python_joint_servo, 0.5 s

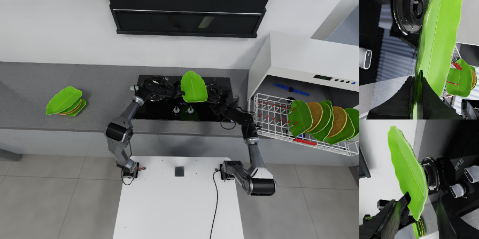R joints 0 58 -52 59 42 32, 295 -165 208, 73 58 -37, -37 -13 -92, 40. L joints -22 98 -92 -56 57 -19, 366 -8 186, 25 -81 -52, 12 -51 85, 4. Camera -177 6 865, 48 0 -88, 1 -100 1
right.servo_j([0.004, 1.005, -0.900, 1.032, 0.739, 0.557])
right.gripper.move(0.040)
left.servo_j([-0.376, 1.715, -1.601, -0.972, 0.993, -0.325])
left.gripper.move(0.004)

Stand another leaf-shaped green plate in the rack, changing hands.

right.servo_j([0.002, 1.046, -0.900, 1.061, 0.761, 0.548])
left.servo_j([-0.377, 1.715, -1.601, -0.972, 0.994, -0.326])
left.gripper.move(0.000)
